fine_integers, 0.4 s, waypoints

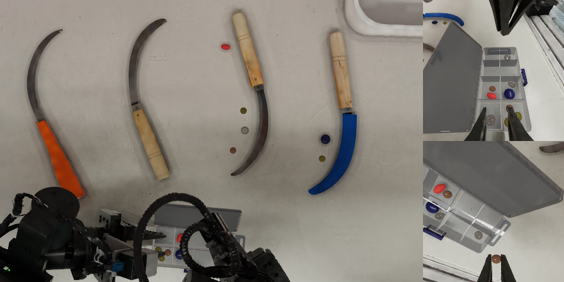R 132 -67 60, 18 4 -98, 53 -84 7, 9. L 156 63 33, -6 -88 -47, -100 8 -3, 24. Camera 277 0 676, 7 -3 -100, 0 -100 4
13171,-6674,5964,29887,8734,2889,930,15593,6341,3271,14768,-16282,9151,2375

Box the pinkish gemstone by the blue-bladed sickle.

12864,-4316,5666,31009,3541,4491,424,15483,6447,3070,14916,-16285,9044,2387
